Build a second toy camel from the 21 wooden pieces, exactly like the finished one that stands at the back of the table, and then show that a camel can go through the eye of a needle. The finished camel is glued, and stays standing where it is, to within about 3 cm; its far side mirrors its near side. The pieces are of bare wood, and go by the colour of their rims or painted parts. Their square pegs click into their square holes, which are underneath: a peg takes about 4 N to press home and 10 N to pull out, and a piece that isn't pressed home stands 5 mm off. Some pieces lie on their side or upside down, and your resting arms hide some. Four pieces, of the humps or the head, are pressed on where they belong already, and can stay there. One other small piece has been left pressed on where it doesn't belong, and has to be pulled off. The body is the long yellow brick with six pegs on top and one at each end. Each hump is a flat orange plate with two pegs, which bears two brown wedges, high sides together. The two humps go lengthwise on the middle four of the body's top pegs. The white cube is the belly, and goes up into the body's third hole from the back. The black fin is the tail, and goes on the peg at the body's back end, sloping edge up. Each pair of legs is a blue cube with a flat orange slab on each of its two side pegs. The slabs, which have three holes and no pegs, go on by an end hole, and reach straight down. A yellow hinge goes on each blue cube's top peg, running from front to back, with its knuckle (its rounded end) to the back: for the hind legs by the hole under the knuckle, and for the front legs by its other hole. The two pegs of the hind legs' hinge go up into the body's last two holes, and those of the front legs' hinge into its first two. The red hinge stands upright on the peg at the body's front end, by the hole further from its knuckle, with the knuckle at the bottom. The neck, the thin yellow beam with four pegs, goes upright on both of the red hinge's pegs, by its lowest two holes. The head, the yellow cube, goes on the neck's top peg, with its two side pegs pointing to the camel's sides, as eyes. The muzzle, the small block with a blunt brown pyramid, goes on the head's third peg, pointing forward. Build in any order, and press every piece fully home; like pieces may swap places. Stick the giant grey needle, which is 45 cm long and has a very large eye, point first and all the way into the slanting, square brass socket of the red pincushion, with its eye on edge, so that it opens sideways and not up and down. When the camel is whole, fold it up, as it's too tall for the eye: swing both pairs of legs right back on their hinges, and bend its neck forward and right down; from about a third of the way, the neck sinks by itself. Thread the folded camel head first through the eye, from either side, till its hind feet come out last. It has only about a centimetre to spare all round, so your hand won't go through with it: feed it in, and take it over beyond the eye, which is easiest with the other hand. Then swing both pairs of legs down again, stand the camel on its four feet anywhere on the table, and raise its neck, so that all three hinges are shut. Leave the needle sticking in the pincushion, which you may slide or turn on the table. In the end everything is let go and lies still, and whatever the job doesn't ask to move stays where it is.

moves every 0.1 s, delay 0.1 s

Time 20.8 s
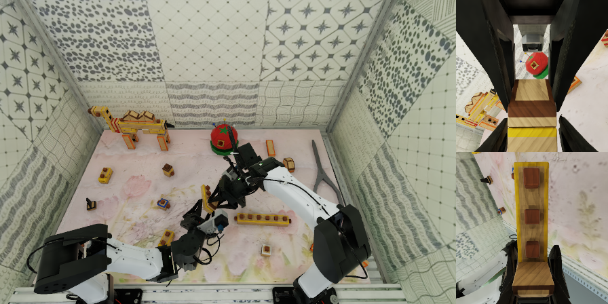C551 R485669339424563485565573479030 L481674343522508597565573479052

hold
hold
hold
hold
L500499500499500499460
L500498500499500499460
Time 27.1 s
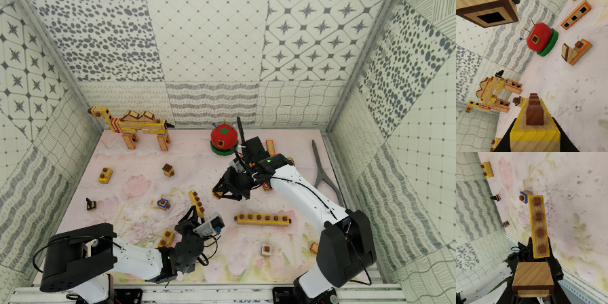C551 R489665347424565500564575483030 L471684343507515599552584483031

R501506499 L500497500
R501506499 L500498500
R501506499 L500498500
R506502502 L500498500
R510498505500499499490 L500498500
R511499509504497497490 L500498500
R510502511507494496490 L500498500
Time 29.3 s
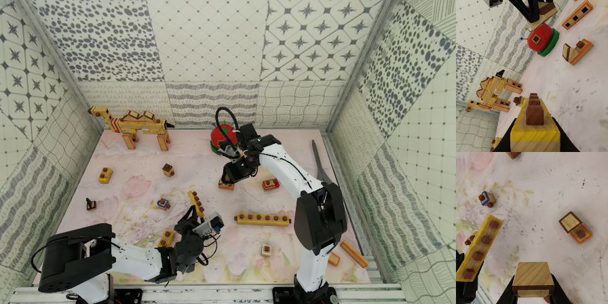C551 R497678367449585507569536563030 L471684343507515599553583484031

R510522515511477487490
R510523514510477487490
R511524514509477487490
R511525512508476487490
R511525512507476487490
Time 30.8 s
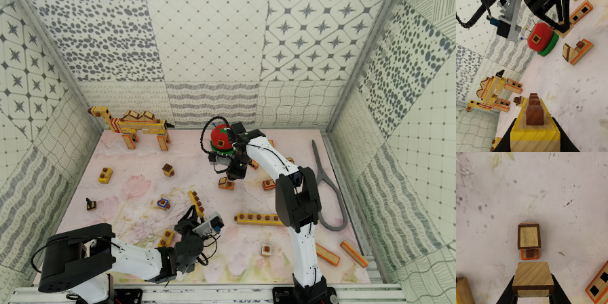C551 R502693381472596509521497598030 L471684343507515599553583484031

R503524495496499498490
R503523494496499498490
R504521493495499498490
R503518494495500498490
R503517493495500498490
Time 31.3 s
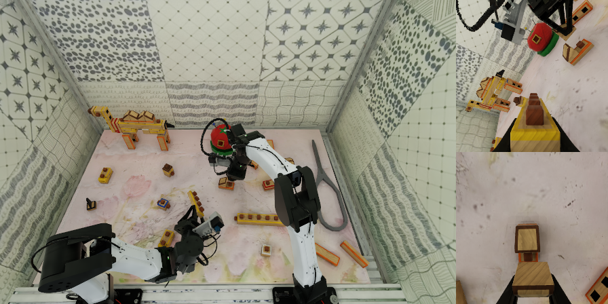C551 R502695382472596509520496598030 L471684343507515599553583484031

R504517493495500498490
R504516493495500498490
R504517492495500498490
R504517492494500498490
R504516492494500498490
R504516492494500498490
R504516492494500498490
R504515492495500498490
R504515492495500498490
R504515492495500498490
R504515492495500498490
R504515492494500498490
R504514493495500498490
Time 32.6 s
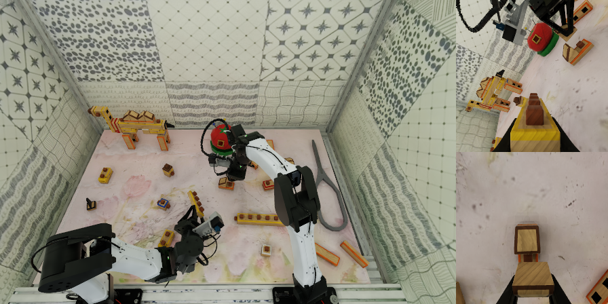C551 R502697381473596509520497598030 L471684343507515599553583484031

R503511495496500499490
R502507496
R502505496
R502505496
R502505496
R502505496
R502505497
R502504497
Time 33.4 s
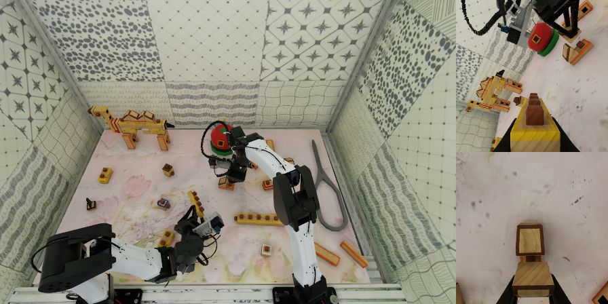C551 R502698381473596507520499598030 L471684343507515599553583484031

R501503498
R501504498
R500505499
R499507500
R499510499
R499512499
R499509498
R497509499
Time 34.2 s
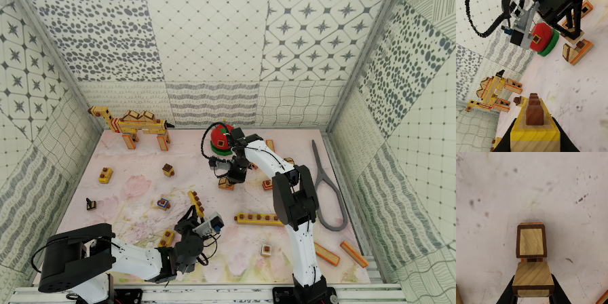C551 R502700380474596506520499598030 L471684343507515599553583484031

R496510499
R496509499
R498508498
R499506498
R499504498
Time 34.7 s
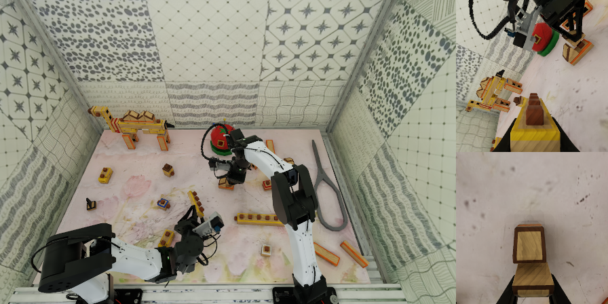C551 R502702381474596506520499598030 L471684343507515599553583484031

R499504498
R499504498
R499504498
R499504498
R499503498
R499502498
hold
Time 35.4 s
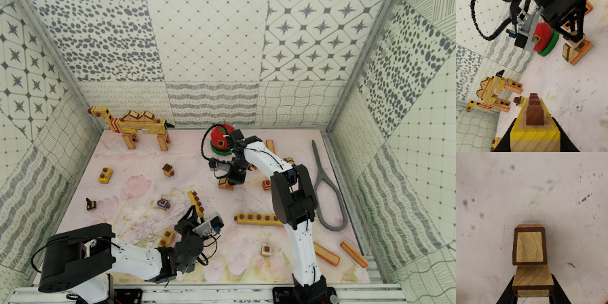C551 R502703381474596506520500598030 L471684343507515599553583484031

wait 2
R497500499
R495500498499500500490
R496500498
R495499499
R496498500
R496497500
R496497500
R496497500
R496497500
R496497500
R497497501
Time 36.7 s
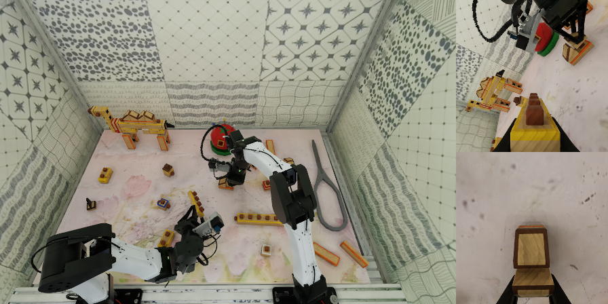C551 R502703380474596505520500598030 L471684343507515599553583484031

R498497501
R499497502
R499497502
R499497502
R499497502
R499497502
R499498501
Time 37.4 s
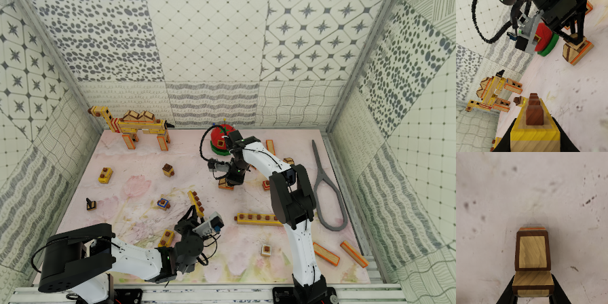C551 R501703381474596505520500598030 L471684343507515599553583484031

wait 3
R500500499
R500501498
R500501498
R501502498
R501502498
R501503498
R501503498
R501504498
R501504498
R501505498
R501505498
R501506497
R501506497
R501507497
R501506497
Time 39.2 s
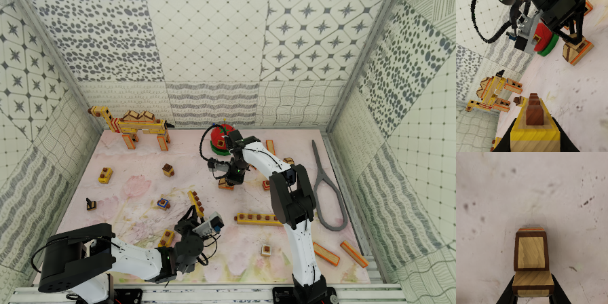C551 R501703381474596506520500598030 L471684343507515599553583484031

R501507497
R501507497
R501507497
R501507497
R501508497
R501508497
R501509497
R501509496
R501509496
R502509496
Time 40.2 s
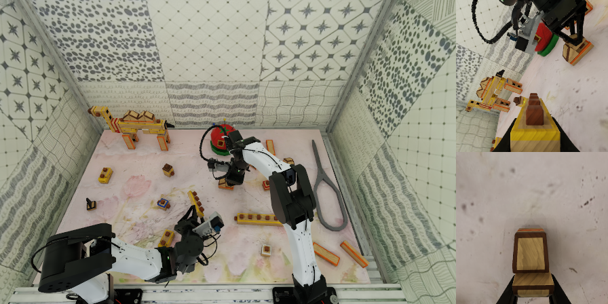C551 R501704381474596506520500598030 L471684343507515599553583484031

R501509496
R504515493497499497490
R506521490495500496490
R508524488494500495490
R508526488494500495490
R509529487493500494490
R510531485492500494490
R511533484492500493490
R512536483491500493490
R513538481490500492490
R514539480490500492490
R514539481490500492490
R514539480490500492490
R514539480490500492490
R514539480490500492490
R514539481490500492490
R514539481490500492490
R514539480490500492490
R514539480490500492490
R510527486493500494490
R505516492496500497490
R503504496498500498490
R500493500500500500490
R500491500
R500489500
R500492499500500499490
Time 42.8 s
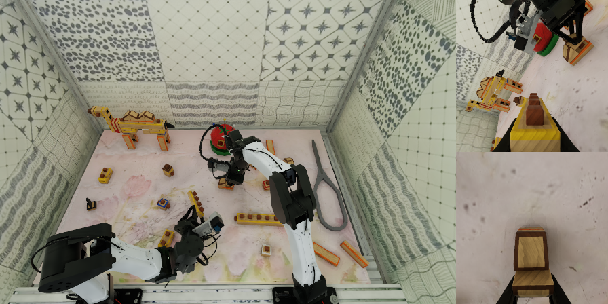C551 R501702381474596506520500598030 L471684343507515599553583484031

R501495497499499497490
R501496498
R502498499
R503501499
R503502500
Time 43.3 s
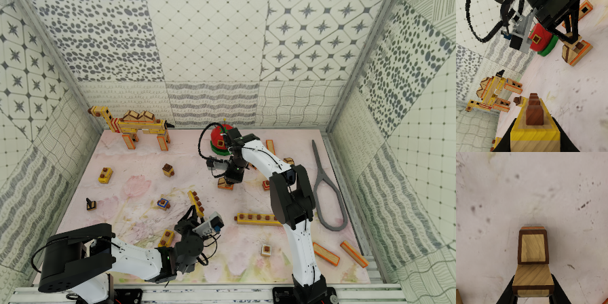C551 R500700380474597505520501598030 L471684343507515599553583484031

R503502500
R503501501
R503501501
R503500501
R503501501
R502501501
R503500501
R503501501
R503501501
R503501501
R503501501
R503501501
R502500501
hold
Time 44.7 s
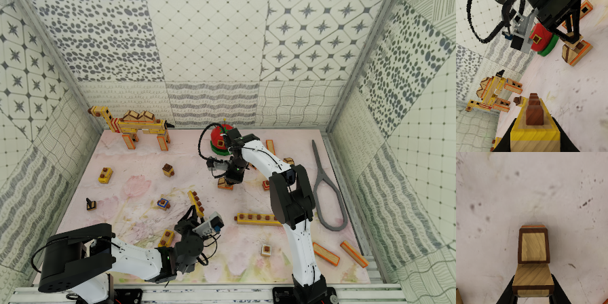C551 R501701380476597505520500598030 L471684343507515599553583484031

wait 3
R499502500
R498505501
R498506501
R498507501
R499505502
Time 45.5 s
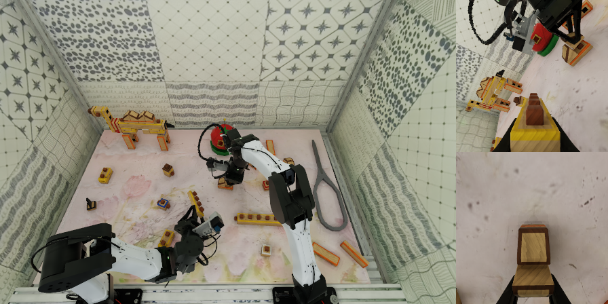C551 R501702380476597504520501598030 L471684343507515599553583484031

R499503501
R499503501
R499503501
R499503500
R499503500
R500503500
R500503500
R500503500
R500503500
R500503500
R500503500
R500503499
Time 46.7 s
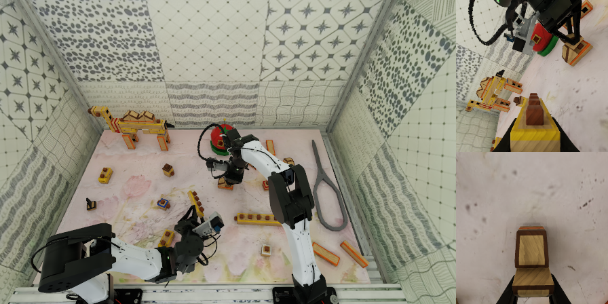C551 R500702381476597505520500598030 L471684343507515599553583484031

R500503499
R500503499
R500503499
R500503499
R500503499
R500503499
R501503499
R501502499
R501502499
R501502499
R501502499
R501502499
R501503498
R500503498
R500503498
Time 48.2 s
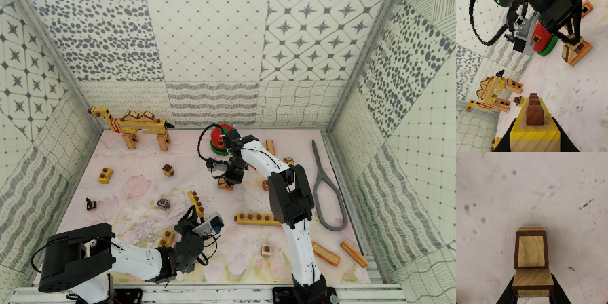C551 R500703381476597505520500598030 L471684343507515599553583484031

R500502499
R500502499
R500502499
hold
R500502499
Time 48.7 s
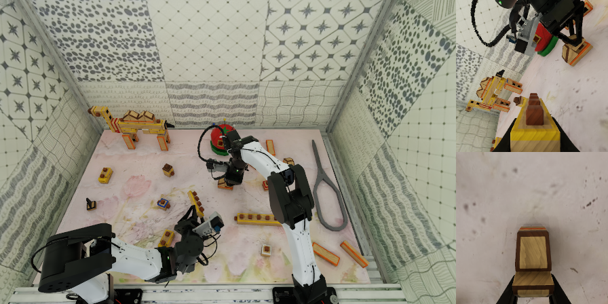C551 R500703381476597505520500598030 L471684343507515599553583484031

R500502499
R500502499
R500502500
R500502500
R500503499
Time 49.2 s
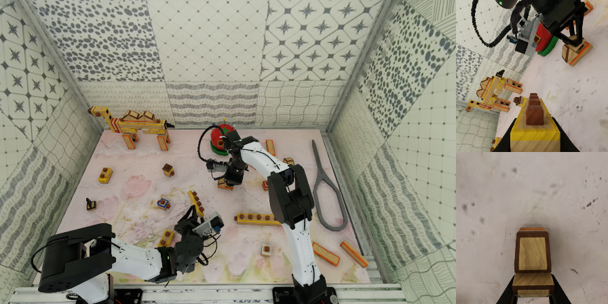C551 R500704381476597505520499598030 L471684343507515599553583484031

R500503499
R500503499
R500503499
R500503499
R500503499
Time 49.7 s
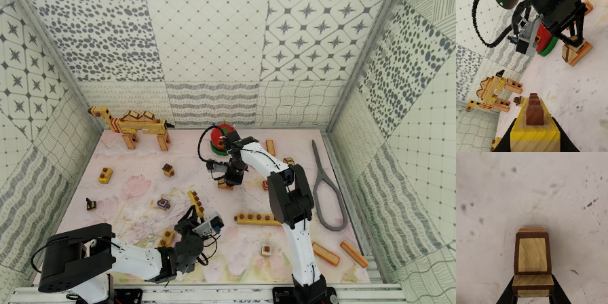C551 R500704381476597505520500598030 L471684343507515599553583484031

R500503499
R500503499
R500503499
R500503499
R500502499
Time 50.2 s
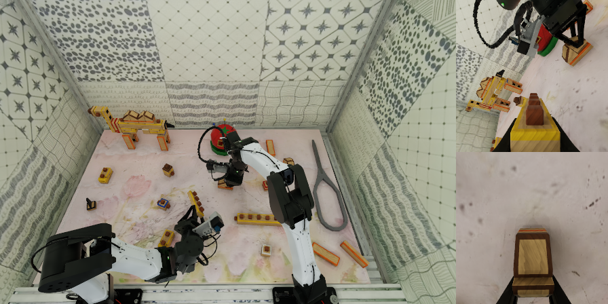C551 R500705381476597505519500598030 L471684343507515599553583484031

R500502499
R500503499
R500503499
R503509495497500499490
R505515492495500497490
R507518490494500497490
R507519490494500496490
R508521488493500496490
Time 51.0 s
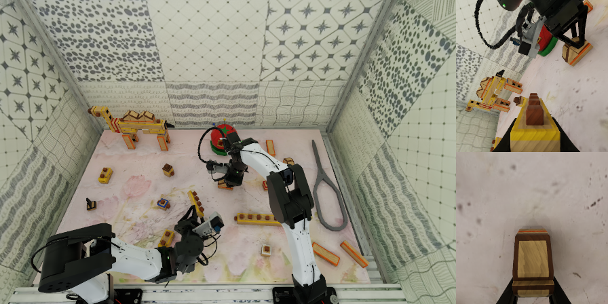C551 R500706381476597505519500598030 L471684343507515599553583484031

R509521487492500495490
R510522486492500495490
R511525485491500494490
R512527483490500494490
R512528482490500493490
R512528482490500493490
R512528483490500493490
R512528483490500493490
R512528483490500493490
R512528483490500493490
R512528483490500493490
R512528482490500493490
R512528483490500493490
R510520487492500495490
R508511491495500497490
R508508493496500498490
R507504494497500498490
R506497495497500498490
R505490495
R507479493498500499490
R507468492
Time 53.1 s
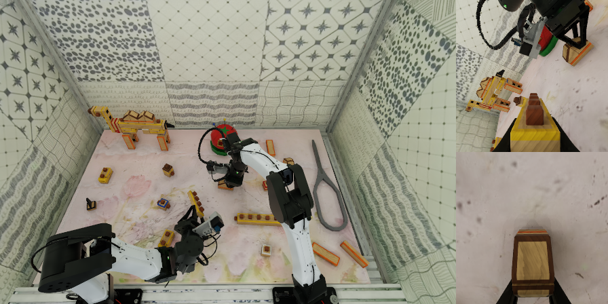C551 R501706379477597503520502598030 L471684343507515599553583484031

R512462485501499500490
R518456478503497501490
R517458479504497502490
R520462475504496502490
R522469473504496502490
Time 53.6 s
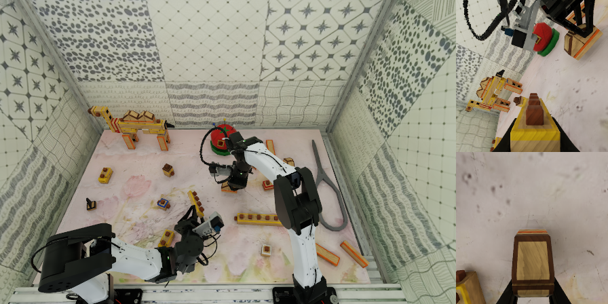C551 R505697372478598502517502599030 L471684343507515599553583484031

R525474469502496502490
R526473471504496503490
R526472471504496503490
R525474470504495503490
R524476469503495503490
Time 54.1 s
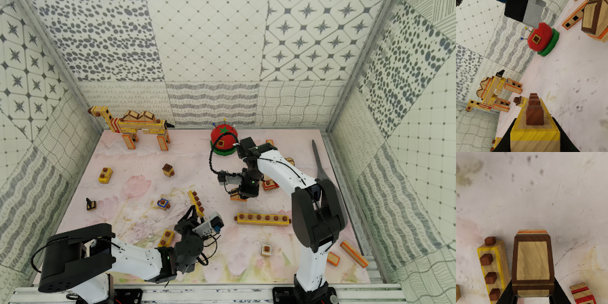C551 R515692358479598501513502599030 L471684343507515599553583484031

R524478467502495503490
R521482471502496503490
R518484474501496503490
R515487477501496504490
R514489478501496504490
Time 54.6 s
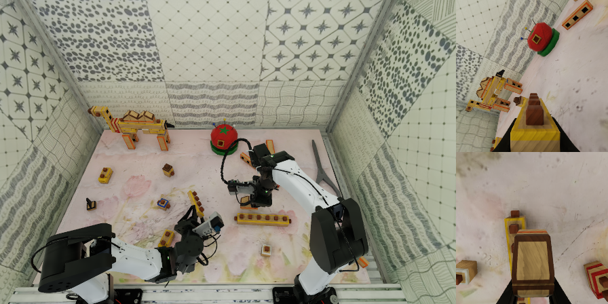C551 R523689348479598501509501600030 L471684343507515599553583484031

R511490482501497503490
R507493487501498503490
R505496490501498503490
R505499491501499503490
R504498494502499504490
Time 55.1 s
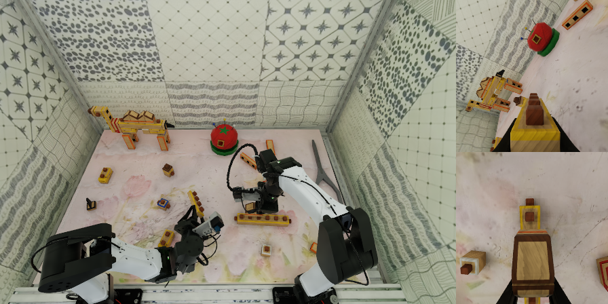C551 R526690342479598499507503600030 L471684343507515599553583484031

R501497497503499504490
R500497500503499504490
R499498501503499504490
R499497501503499504490
R499495500503500504490
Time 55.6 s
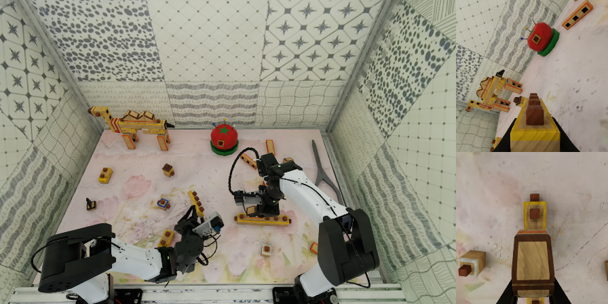C551 R527693342479598499506502600030 L471684343507515599553583484031

R499493500503500504490
R499492500503500504490
R499491500502500504490
R499490500502500504490
R499490500502500504490
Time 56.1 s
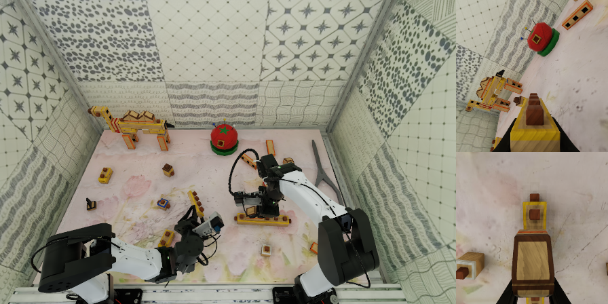C551 R527693342478598499506502600030 L471684343507515599553583484031

R500490500502500504490
R500490500502500503490
R500490500502500503490
R500490500502500503490
R500490500502500503490
R500490500502500503490
R499491500502500503490
R499493500502500503490
R499496499
R500498500
hold
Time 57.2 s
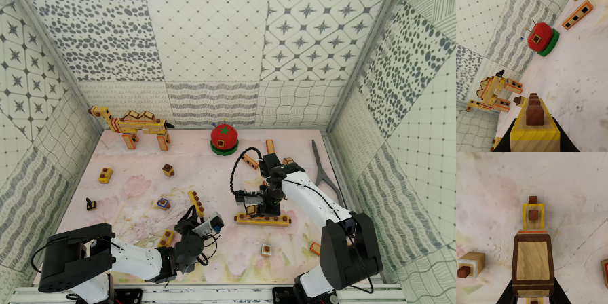C551 R527691342476597502506500600030 L471684343507515599553583484031

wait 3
R500502500
R501505500
R501508501
R501510501
R500510502
R500509502
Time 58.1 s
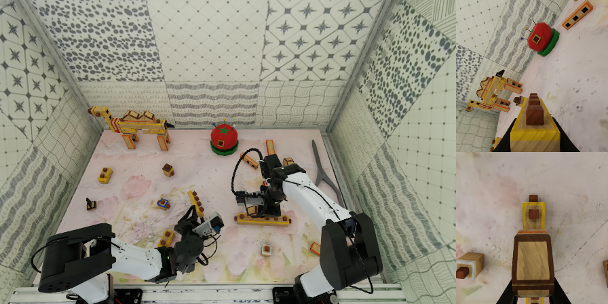C551 R527693342475597501506500600030 L471684343507515599553583484031

R500509502
R500507502
R500506501
R499505501
R500505500
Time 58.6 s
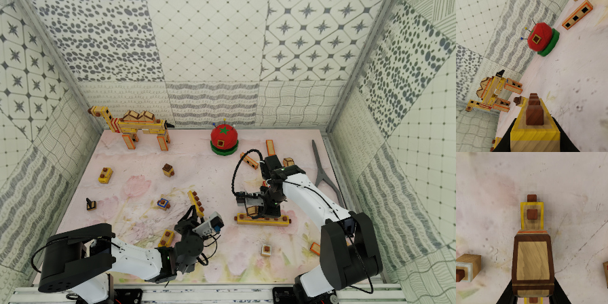C551 R527694342475597502506499600030 L471684343507515599553583484031

R500505500
R500506500
R500505500
R500505500
R500505500
R500505500
R500505500
R500505500
R500505499
R500504500
R500503500
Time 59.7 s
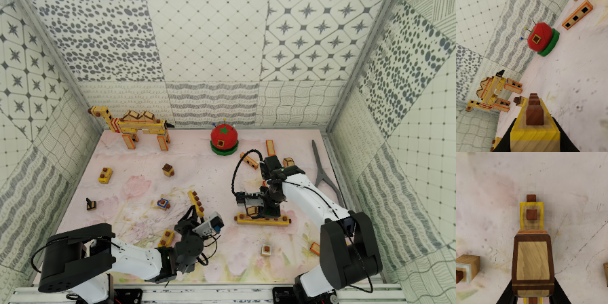C551 R527694342475597502506499600030 L471684343507515599553583484031

R500502500
R500502500
R500502500
R500502500
R500502500
R500502500
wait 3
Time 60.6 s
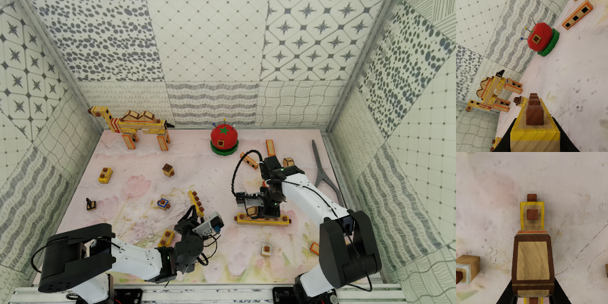C551 R527695342475597502506500600030 L471684343507515599553583484031

R500501499
R500502499
R500502499
R500502499
hold
R500502499
R500502499
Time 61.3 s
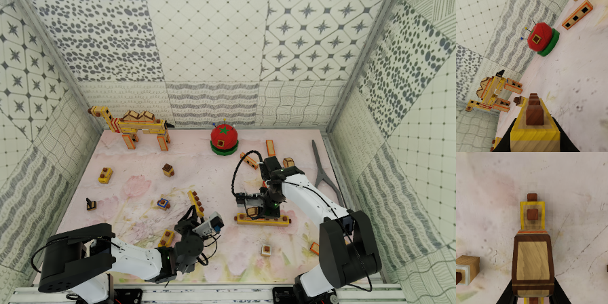C551 R527695342475597502506500600030 L471684343507515599553583484031

R500502499
hold
R500502500
R500502500
R500502499
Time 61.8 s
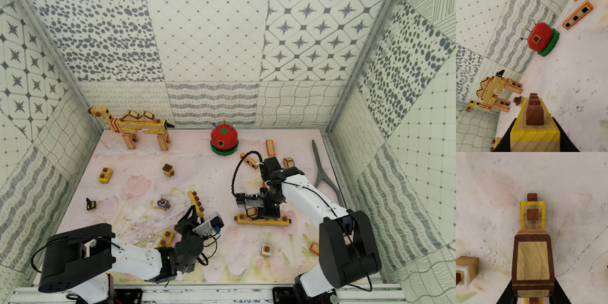C551 R527696342475597502506500600030 L471684343507515599553583484031

R500502499
R500503499
R500503499
R500503499
R500502499
